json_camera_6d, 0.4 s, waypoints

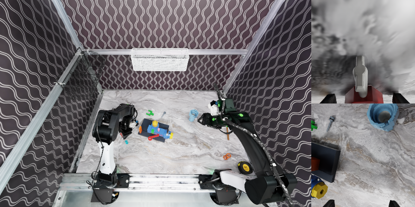R 282 109 764, -32 19 93, 92 29 25, 54. L -240 224 936, -33 77 54, 64 61 -48, 61. Camera 890, 0 -62 -79
{"right": {"position": [0.282, 0.109, 0.764], "rotation": [0.217, -0.938, 0.269, 0.924, 0.286, 0.254], "gripper": 0.054}, "left": {"position": [-0.240, 0.224, 0.936], "rotation": [0.697, -0.191, 0.691, 0.638, 0.605, -0.476], "gripper": 0.061}}

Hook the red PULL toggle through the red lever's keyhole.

{"right": {"position": [0.282, 0.109, 0.764], "rotation": [0.216, -0.938, 0.270, 0.924, 0.285, 0.253], "gripper": 0.056}, "left": {"position": [-0.240, 0.224, 0.936], "rotation": [0.695, -0.201, 0.691, 0.643, 0.605, -0.471], "gripper": 0.021}}
